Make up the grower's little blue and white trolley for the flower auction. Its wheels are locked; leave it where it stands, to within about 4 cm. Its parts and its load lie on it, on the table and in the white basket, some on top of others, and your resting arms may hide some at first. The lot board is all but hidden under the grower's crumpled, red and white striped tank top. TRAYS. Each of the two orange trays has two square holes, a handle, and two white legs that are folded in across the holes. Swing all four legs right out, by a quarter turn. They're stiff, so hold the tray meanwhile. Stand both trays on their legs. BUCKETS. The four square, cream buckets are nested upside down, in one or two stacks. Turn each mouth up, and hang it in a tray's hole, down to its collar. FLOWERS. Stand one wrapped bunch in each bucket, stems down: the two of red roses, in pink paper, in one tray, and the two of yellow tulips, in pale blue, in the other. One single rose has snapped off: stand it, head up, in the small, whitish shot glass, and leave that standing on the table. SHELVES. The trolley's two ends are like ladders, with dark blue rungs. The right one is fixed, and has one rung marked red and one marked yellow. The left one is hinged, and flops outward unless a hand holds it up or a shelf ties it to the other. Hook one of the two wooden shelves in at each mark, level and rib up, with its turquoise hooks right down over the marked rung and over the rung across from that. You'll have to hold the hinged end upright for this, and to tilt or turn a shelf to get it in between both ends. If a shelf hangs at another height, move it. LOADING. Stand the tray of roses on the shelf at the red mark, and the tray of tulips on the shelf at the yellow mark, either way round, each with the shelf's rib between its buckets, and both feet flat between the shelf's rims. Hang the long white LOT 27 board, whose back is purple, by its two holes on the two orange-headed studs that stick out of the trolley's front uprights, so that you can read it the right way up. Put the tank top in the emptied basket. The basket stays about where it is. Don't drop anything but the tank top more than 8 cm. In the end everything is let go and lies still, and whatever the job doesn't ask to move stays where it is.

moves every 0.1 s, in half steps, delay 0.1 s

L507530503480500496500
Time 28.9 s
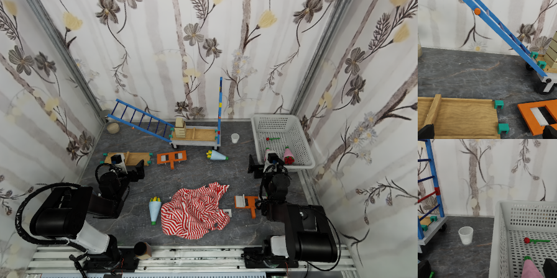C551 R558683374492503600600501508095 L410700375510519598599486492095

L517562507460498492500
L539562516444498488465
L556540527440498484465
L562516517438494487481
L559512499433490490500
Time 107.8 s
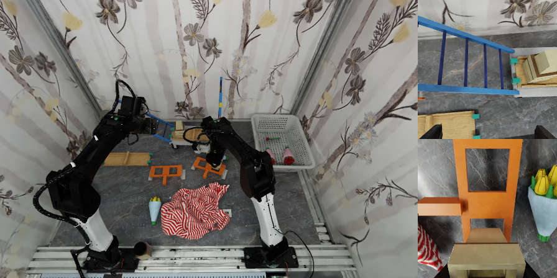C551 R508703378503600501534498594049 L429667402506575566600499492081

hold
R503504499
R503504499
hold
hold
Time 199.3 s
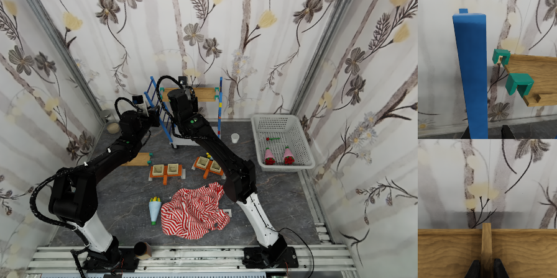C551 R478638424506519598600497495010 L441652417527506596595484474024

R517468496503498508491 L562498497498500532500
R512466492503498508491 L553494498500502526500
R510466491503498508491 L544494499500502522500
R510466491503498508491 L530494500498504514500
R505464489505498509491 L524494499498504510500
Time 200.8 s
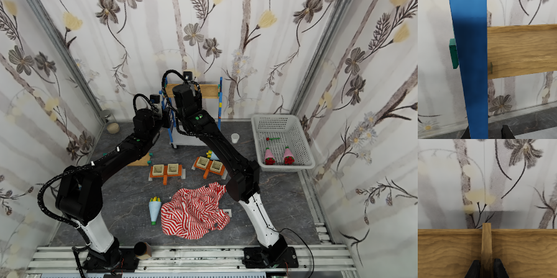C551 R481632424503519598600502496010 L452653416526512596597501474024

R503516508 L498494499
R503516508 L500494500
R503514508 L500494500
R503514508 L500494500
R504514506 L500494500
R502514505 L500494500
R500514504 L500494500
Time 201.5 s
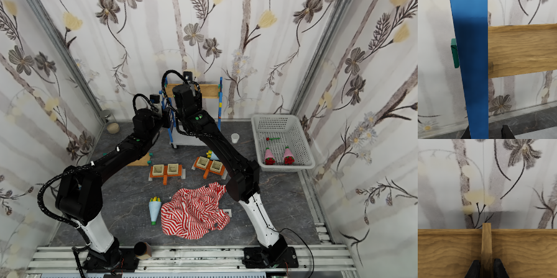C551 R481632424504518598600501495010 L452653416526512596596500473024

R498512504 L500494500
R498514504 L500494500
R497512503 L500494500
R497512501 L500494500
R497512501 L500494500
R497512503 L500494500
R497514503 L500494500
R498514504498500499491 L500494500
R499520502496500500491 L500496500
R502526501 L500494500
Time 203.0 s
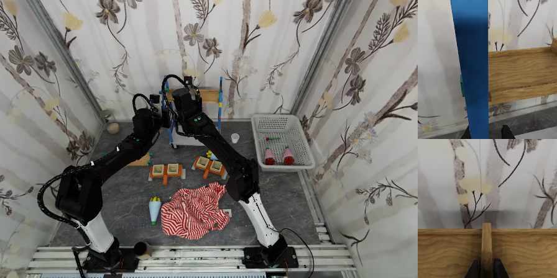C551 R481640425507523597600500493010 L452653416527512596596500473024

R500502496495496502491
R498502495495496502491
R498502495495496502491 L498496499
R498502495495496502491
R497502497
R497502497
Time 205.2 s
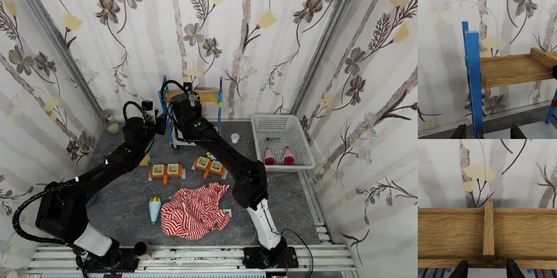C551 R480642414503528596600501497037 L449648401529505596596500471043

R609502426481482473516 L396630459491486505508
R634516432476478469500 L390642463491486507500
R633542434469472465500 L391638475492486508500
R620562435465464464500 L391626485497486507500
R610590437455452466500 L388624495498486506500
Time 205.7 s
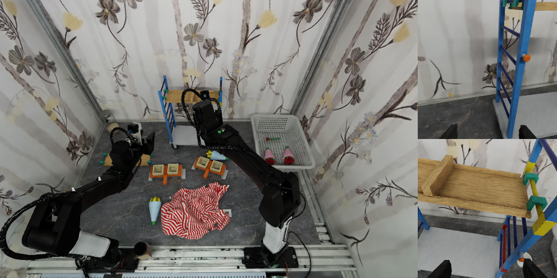C551 R501647401499544590599489507059 L430670392522509597597500478054

R608610437447444467500 L384646497493486506500
R608612423442438478500 L387658481489486506500
R604608407443434487500 L388650467489486506500
R589592383448434500500 L397632446491486505500
R579574372456436512500 L399620434491486505500
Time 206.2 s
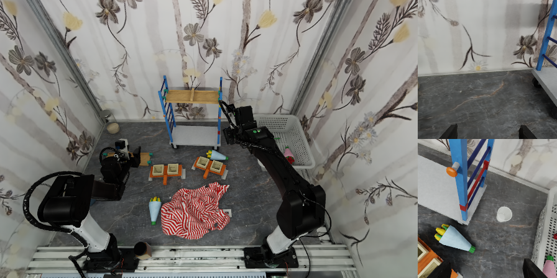C551 R529667392486572568593486534059 L407695390512514598599500488054

R550548391469448513500 L411614422488486504500
R530530413482458512500 L420610417484486502500
R502514442493470506500 L449586435483490499500
R493510460497478501500 L471564455485492500500
R490504472500484500500 L488530476493496501500
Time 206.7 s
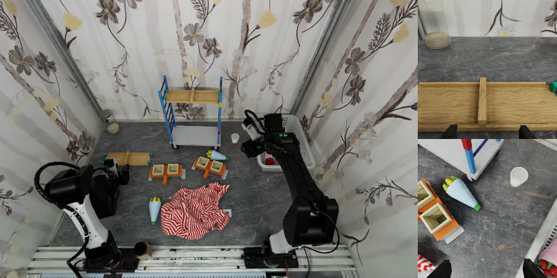C551 R542674379469580551586500551059 L391715378503523597600498498054

R495502476501488498500 L493522480495498502500
R495502476499488497500 L493528480491496501500
R497504477499490497500 L494532478489496500500
R497502477499490497500 L494534478489496500500
R498502480501490498500 L491534479489496500500
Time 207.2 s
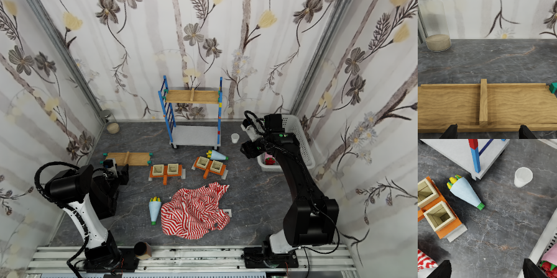C551 R541674379468580550584501554059 L391714378503521598600499497054

R497502481501492498500 L494530482489496500500
R499502487 L493514491496496500500
R499502493 L495504496
R499504497 L494502498
R501504498 L494500500
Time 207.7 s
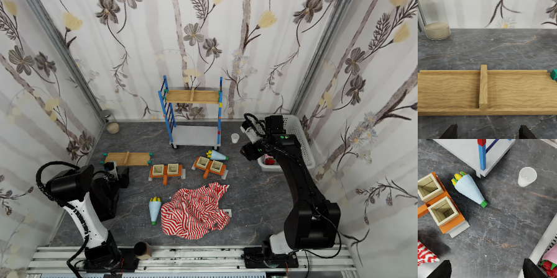C551 R540674376466580549582500557059 L391718375503526597600498497054

L496498500
hold
hold
L496498514500498500500
L494498526498498499500
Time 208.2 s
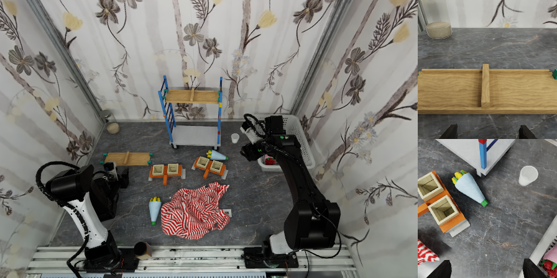C551 R540675376466581549582500557059 L391718375502526597600498498054

L492496551500498500500
L491498570500498500500
L497514570
L505534561491500496500
L509552541485500494500
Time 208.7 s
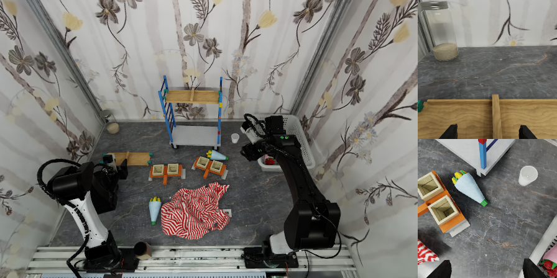C551 R541675376466581549582500557059 L388713386499517599600502500054

L507556529485502494500
L508548518485502494500
L507538514488502493500
L509528510490502494500
L510524508492502494500
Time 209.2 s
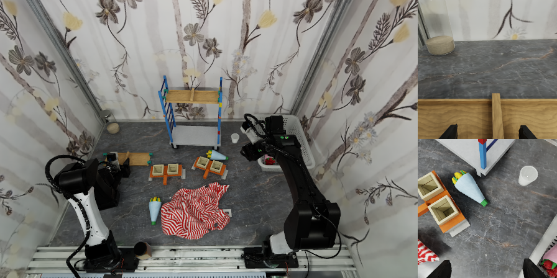C551 R541675376466581549582500557059 L388719390499520598600502500054

L510520506492502494500
L510516506492502494500
L510514508493502495500
L510514508493502495500
L508514506493502495500
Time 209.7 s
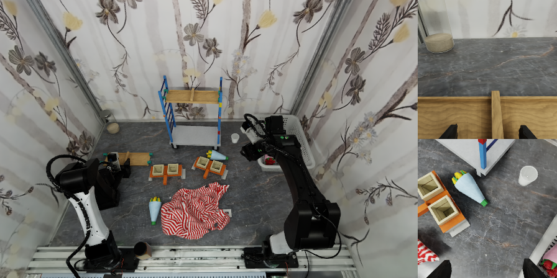C551 R541675376466581549582500557059 L388719391500520598600502500054

L504518502492500494500
L501516498493500497500
L501510498
hold
hold
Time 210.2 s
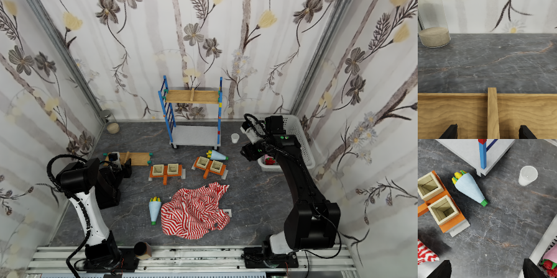C551 R541675376466581549582500557059 L389721391500523597600500500054

hold
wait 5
L500500500500500500460
L500500500500500500460
L502500501500500500464
L501500498500500500485
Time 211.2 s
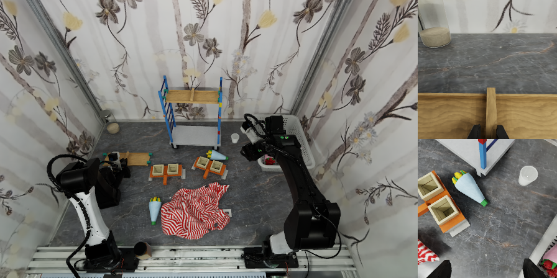C551 R541675376466581549582500557059 L389721391500523597600500500012

L501500498500500500491
L501500498500500500491
L501500498500500500491
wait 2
L501504498498500499491
L502508496494500498491
L500498494490500498491
L501490492486500496491
L515458491483502495491
L527428492483502495491
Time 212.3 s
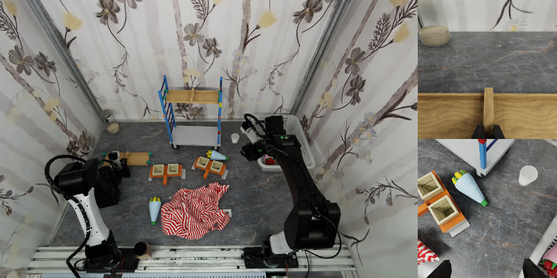C551 R541675376466581549582500557059 L389721391500527596600499500010

L561394493488508497491
L587376493492512499491
L603382476492514499491
L604386463489514500491
L595386444489512500491
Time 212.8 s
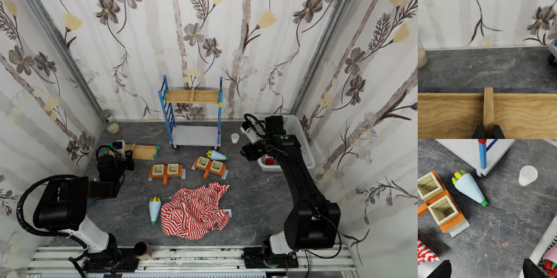C551 R541675376466580549582500557059 L405698388511531594599499489010

L587384432491512501491
L575380412497512501491
L569380401500512500491
L576392427507512499491
L585400462512512496491
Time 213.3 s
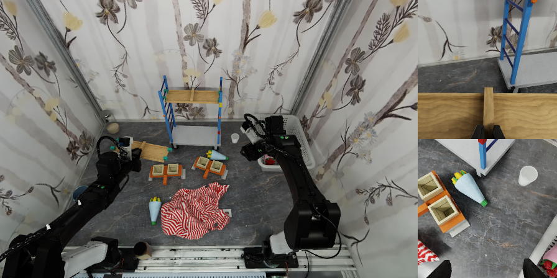C551 R541675376466580549582500557059 L425674372524531592597499475010

L610440515513514495491
L627470548511514494491
L636492559511514494491
L636486554515512491491
L635470541522512488491
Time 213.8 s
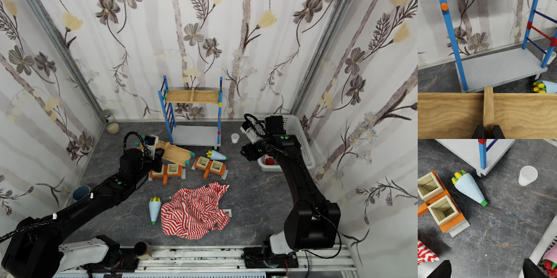C551 R541675376466580549582500557059 L452676373538536585591500459010

L640462534524512484491
L631468535521512485491
L619478536519510486491
L577468556517504485491
L544456572517500485491
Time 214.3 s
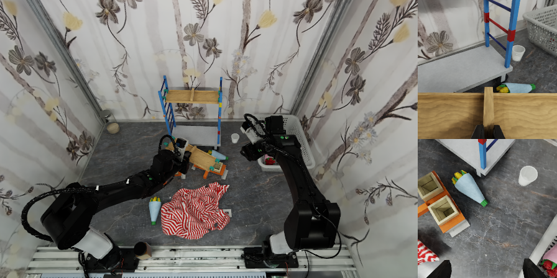C551 R541675376466580549582500557059 L479686376549537579585501447010

L517442563517496485491
L506434548517496485491
L501440529516498487491
L504448521515498489491
L503450519514498488491
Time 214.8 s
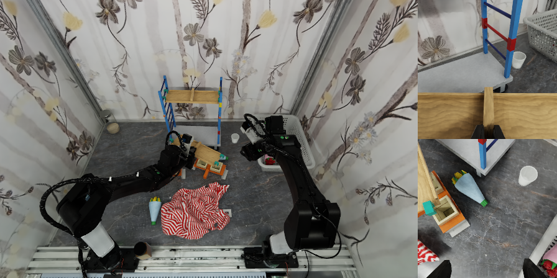C551 R541675376466580549582500557059 L482685382548536580585501448010

L503450519514498488491
L503450519514498488491
L503450519514498488491
L501454518513498490491
L501466513509498493491
L500484506506500496491
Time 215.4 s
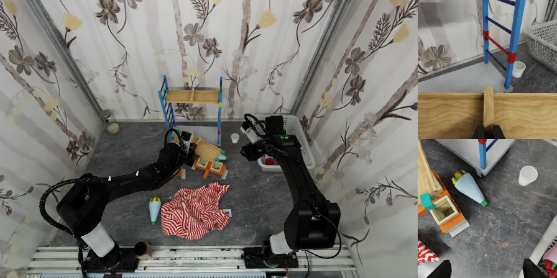C551 R541675376466580549582500557059 L483681384549530582586500448010

hold
hold
L499506497
L499508497
L499508497
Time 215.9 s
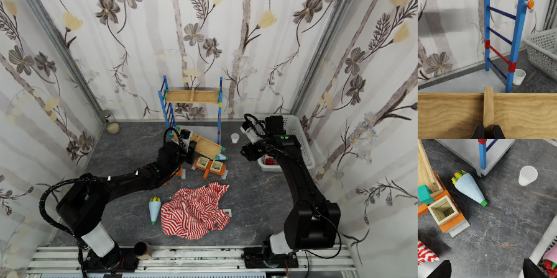C551 R541675376466580549582500557059 L483678385550527583586500449010

L499508497
L499508497
L499508497
L499508497
L499508497
L499508497
L499508497
L499508497
L499508497
L499508497
L499506497
L501504498
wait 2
L500504506497498501491
L498504514
L501504535
